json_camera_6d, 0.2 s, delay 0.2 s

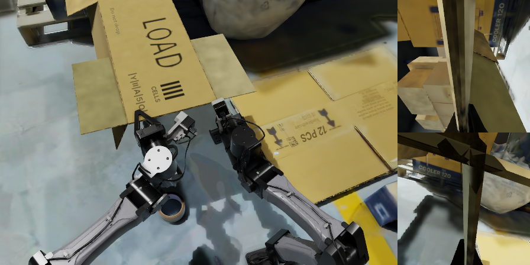R 63 -68 878, -27 -78 57, 92 -38 -8, 4. L -148 -43 756, -45 -80 40, -5 47 88, 9. Camera 1061, 0 -52 -85
{"right": {"position": [0.063, -0.068, 0.878], "rotation": [-0.281, -0.498, -0.820, 0.921, -0.382, -0.084], "gripper": 0.004}, "left": {"position": [-0.148, -0.043, 0.756], "rotation": [0.890, -0.380, 0.252, -0.050, 0.468, 0.882], "gripper": 0.009}}

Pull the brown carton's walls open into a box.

{"right": {"position": [0.068, -0.075, 0.866], "rotation": [-0.380, -0.451, -0.808, 0.886, -0.428, -0.178], "gripper": 0.000}, "left": {"position": [-0.150, -0.032, 0.772], "rotation": [0.891, -0.432, 0.140, 0.072, 0.438, 0.896], "gripper": 0.000}}
